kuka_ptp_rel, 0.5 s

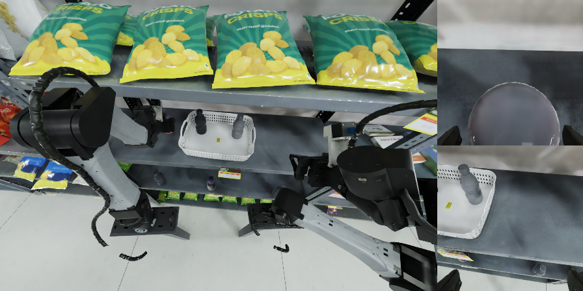R joints 53 8 51 -90 41 35, 108 -271 233, 84 1 -55, 2 -100 0, 93. L joints 2 103 34 42 6 3, 437 232 70, 89 -6 -46, -7 -100 0, 86. Camera -85 -2 561, 59 -4 -81, -4 -100 2

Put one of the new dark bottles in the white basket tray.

L: PTP_REL {A1 -14.02, A2 -15.62, A3 -11.50, A4 1.99, A5 -21.52, A6 -9.56}
L: GRIP(85.8)
